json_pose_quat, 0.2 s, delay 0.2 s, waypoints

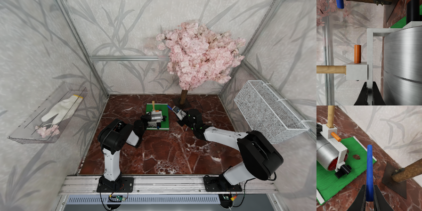R 404 -74 158, 80 46 -39, 60 -68 41, 10. L 434 120 114, 93 -36 -7, -8 -1 -100, 8. Camera -54 58 797, 64 0 -77, -1 -100 0
{"right": {"position": [0.404, -0.074, 0.158], "rotation": [0.015, -0.734, -0.397, -0.551], "gripper": 0.010}, "left": {"position": [0.434, 0.120, 0.114], "rotation": [0.373, -0.428, 0.595, -0.569], "gripper": 0.008}}

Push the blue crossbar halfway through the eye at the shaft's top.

{"right": {"position": [0.444, -0.045, 0.218], "rotation": [-0.037, -0.448, -0.719, -0.530], "gripper": 0.000}, "left": {"position": [0.435, 0.120, 0.114], "rotation": [0.372, -0.428, 0.595, -0.570], "gripper": 0.000}}
